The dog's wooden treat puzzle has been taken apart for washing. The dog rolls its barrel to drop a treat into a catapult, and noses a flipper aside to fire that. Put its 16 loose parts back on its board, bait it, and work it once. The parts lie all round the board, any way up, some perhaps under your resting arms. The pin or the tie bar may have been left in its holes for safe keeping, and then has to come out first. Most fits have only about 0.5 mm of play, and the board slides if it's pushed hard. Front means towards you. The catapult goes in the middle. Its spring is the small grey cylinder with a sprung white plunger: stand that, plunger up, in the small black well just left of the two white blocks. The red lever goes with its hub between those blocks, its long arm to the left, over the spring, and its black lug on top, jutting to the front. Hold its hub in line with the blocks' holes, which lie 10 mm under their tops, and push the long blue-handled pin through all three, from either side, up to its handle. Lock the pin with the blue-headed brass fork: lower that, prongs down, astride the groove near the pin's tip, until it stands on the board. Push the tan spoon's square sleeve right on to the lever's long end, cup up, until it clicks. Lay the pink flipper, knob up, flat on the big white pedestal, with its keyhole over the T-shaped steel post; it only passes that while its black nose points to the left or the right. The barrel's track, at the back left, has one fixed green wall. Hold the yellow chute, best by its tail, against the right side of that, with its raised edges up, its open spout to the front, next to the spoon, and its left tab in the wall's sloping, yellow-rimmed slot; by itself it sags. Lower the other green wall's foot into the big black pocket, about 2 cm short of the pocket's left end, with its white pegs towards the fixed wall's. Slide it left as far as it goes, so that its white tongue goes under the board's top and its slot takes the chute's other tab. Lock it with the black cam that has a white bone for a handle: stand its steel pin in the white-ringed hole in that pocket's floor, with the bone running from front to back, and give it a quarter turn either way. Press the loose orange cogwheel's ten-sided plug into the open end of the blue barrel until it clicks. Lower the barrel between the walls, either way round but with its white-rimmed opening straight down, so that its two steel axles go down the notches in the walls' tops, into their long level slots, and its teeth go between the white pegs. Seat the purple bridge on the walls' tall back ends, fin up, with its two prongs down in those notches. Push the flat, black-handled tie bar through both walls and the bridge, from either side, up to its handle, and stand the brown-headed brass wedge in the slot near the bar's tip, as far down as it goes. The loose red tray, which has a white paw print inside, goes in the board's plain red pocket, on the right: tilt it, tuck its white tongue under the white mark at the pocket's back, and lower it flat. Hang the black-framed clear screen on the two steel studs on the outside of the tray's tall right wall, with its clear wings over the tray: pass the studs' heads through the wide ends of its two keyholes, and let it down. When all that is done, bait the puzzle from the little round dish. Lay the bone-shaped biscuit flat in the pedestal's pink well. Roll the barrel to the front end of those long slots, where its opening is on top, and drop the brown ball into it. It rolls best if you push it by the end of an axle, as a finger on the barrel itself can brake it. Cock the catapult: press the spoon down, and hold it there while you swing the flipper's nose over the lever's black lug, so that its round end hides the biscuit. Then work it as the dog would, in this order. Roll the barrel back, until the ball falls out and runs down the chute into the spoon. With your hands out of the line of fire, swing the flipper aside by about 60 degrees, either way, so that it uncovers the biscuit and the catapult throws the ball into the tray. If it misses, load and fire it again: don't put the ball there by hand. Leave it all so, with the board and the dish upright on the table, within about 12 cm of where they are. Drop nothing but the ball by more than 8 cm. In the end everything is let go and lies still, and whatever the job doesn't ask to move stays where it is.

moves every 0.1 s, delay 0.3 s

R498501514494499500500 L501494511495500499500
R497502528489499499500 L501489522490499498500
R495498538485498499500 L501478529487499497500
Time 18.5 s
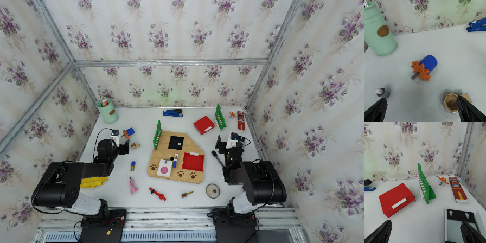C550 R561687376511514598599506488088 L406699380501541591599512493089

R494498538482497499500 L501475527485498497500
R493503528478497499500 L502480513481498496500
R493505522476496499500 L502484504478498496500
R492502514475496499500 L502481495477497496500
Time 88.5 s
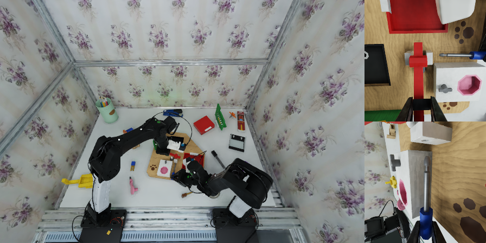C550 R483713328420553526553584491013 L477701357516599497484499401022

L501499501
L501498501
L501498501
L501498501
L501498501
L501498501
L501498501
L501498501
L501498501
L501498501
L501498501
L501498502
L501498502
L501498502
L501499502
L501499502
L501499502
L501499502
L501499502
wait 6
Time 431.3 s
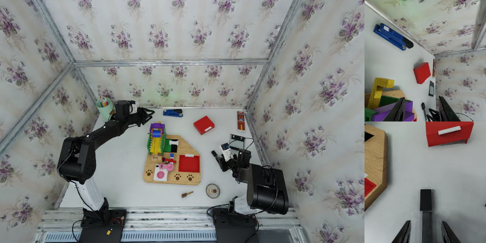C550 R552714359461559571589504546038 L453671405575529560537407500042

R500500497 L491465440518525487500
R500500497 L498470457515519493500
R500500497 L503475472512514496500
R500500497 L506480485510509499500
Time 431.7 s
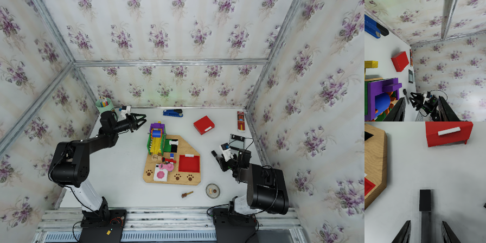C550 R552714359461559571589503546038 L446665391588504547512402486042

R499500497 L504487491507506499500
R499499499 L503491494505503500500
R500498500 L502492495504502500500
R500497501 L502495496503502500500
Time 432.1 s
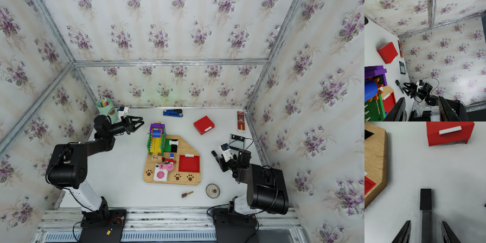C550 R552714358461559571589502546038 L446660385592498538507403477042

R500498500 L502495496503502500500
R500498500 L502495497503502500500
R500498500 L502495497503501500500
R500498500 L502495497
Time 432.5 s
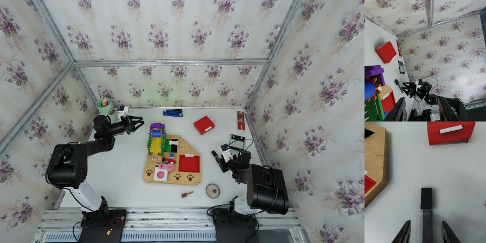C550 R552714358461559571589502547038 L446660384593497537506403476042

R499498500 L501496497
R500498500 L501495497
R500498500 L501495498
R500498500 L502495498
R499498500 L501495498
R499498500 L501495498
R500498500 L501495498
R500498500 L502495498
R500498500 L502495498
R499498500 L501496498
R500498500 L501496498
R500498500 L501496498
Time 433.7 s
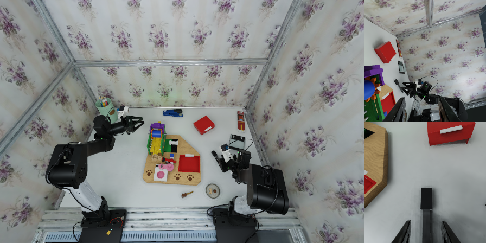C550 R552714358461559571588502547038 L446660384593497537506403476042

R500498500 L501496498
R499498500 L501496498
R499498500 L502496498
L502496498
R497504506 L501497498
R494508512500500499500 L501497498
R493512515 L501497498
R494511516499501499500 L501497498
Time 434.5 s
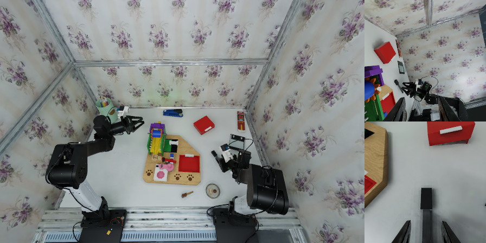C550 R552714358461559571588501547038 L446659384593496537506403475042

R499502516 L501497498
R500500517502503500500 L501497498
R500501515 L501498498
R499504514 L501499499
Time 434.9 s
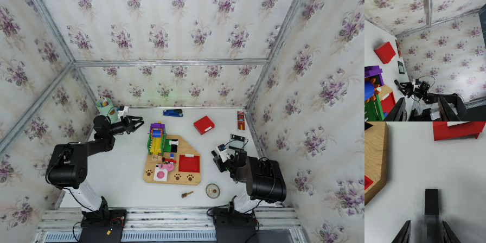C550 R549719360461561569587501549038 L446659384593496537506403475042

R498504513
R498504513
R498503511
R499502510
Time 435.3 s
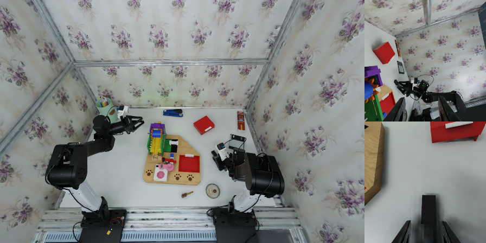C550 R548720363461560570588501548038 L446658384593496537506404474042

R500500509
R500500508
R500501507
R500502505
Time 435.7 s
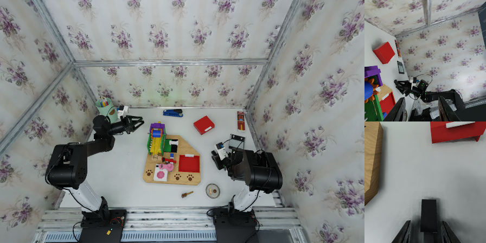C550 R548720364462560570588501548038 L446658384593496537506404474042

R500502505
R500501505
R500501505
R500501505
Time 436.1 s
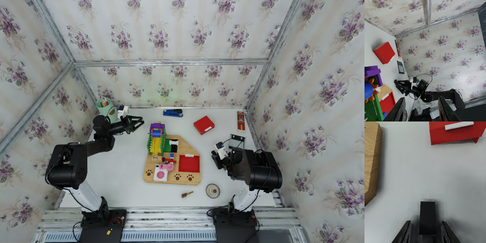C550 R548720365462560571588500547038 L446658384593496537506404474042

R500501505
R500501505
R500502504
R500502501
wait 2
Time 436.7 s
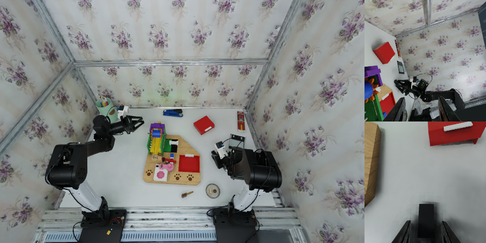C550 R548720366462560571588501547038 L446659384593496537506404474042

hold
R500500500500500500462
R500500500500500500462
R500500500500500500482
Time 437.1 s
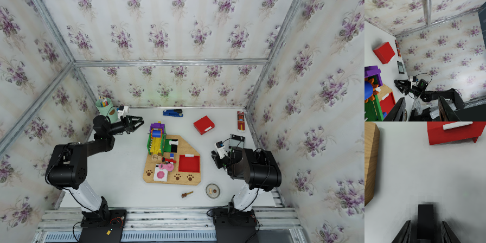C550 R548721366462560571589501546038 L446659384593496537506404474042

R500500500500500500482
R500500500500499500482
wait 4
R500491500 L514508501500500500490
R499483500 L529516502500500500490
R492469506501497500490 L537523502500501500494
R486458514503494499490 L537527504
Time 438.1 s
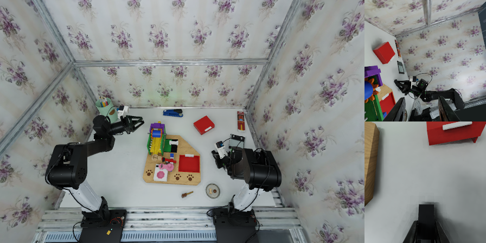C550 R548721366462560570589501546019 L446659384593496537506404473038

R468454526504489498490 L520521507499497500500
R453456532503485498490 L507511507501495500500
R441460531503482497490 L499504507502496500500
R438462528503483496490 L498503506502497501500
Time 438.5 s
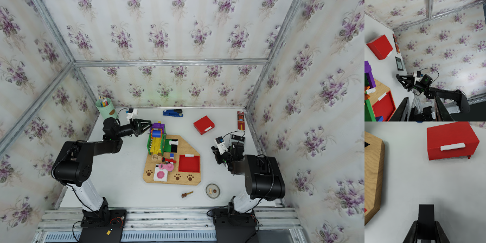C550 R544708372459557572586498550019 L458665382595496532505403475032

R437468522502484496490 L499504505
R435470518502484496490 L499505505
R433469512503484497490 L499505505
R432467509504485497490 L499505505
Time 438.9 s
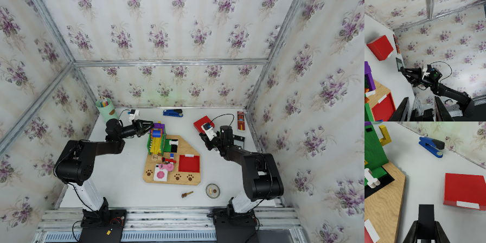C550 R522692384445551566573492568019 L459665382594496534505404473032

R430466502504485497490 L499505505
R430466498504485497490 L499505505
R435469493504487498490 L499505505
R440473490504488498490 L499504504
